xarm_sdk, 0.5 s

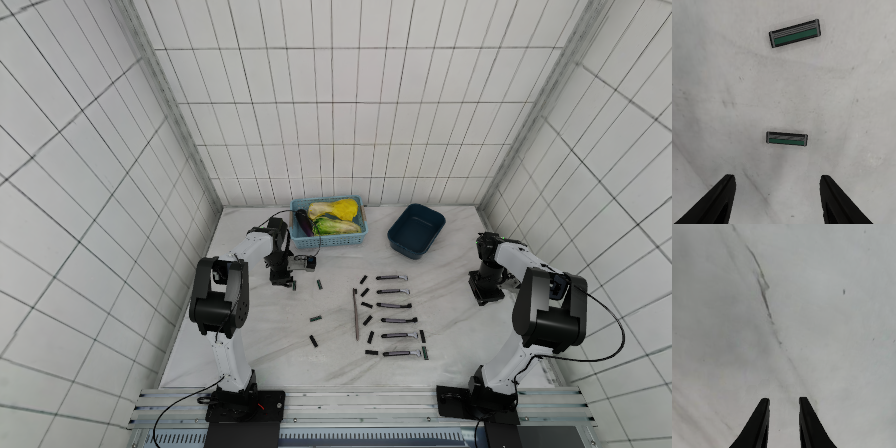R 280 -397 51, -13 -14 -98, -99 -4 14, 22. L 366 225 54, 6 -19 -98, -100 -6 -5, 57. Camera -118 61 892, 65 0 -76, 0 -100 -1
right.set_servo_cartesian([279.8, -396.7, 51.0, 172.0, -7.5, -86.5])
right.set_gripper_position(202)
left.set_servo_cartesian([366.1, 225.0, 54.3, -177.0, -10.9, -87.2])
left.set_gripper_position(522)

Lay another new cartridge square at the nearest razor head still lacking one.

right.set_servo_cartesian([279.9, -396.6, 51.0, 171.9, -7.4, -86.6])
right.set_gripper_position(199)
left.set_servo_cartesian([363.1, 228.7, 59.6, -175.3, -12.5, -87.5])
left.set_gripper_position(528)
